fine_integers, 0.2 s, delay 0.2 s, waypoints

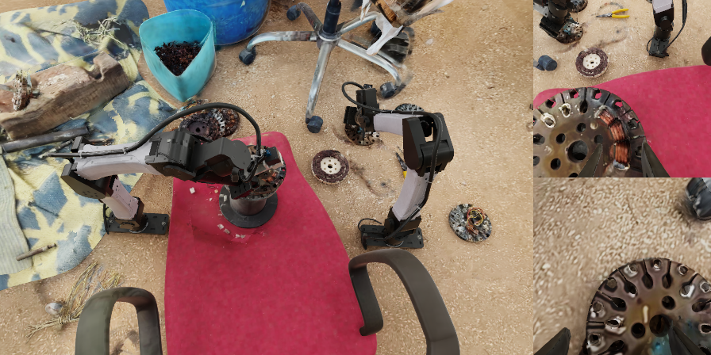R 464 -339 52, 66 -9 -75, -10 -99 3, 75. L 35 2 345, 23 -66 -72, -96 -27 -5, 29. Camera -294 -22 1043, 43 2 -90, 5 -100 0
46371,-33904,5190,28795,-1318,10906,7483,3470,194,34494,20395,-15792,8781,2933

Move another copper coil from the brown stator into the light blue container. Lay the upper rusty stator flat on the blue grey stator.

46700,-33895,3545,28542,-1141,10740,7456,3612,363,32984,20326,-15844,8785,2944
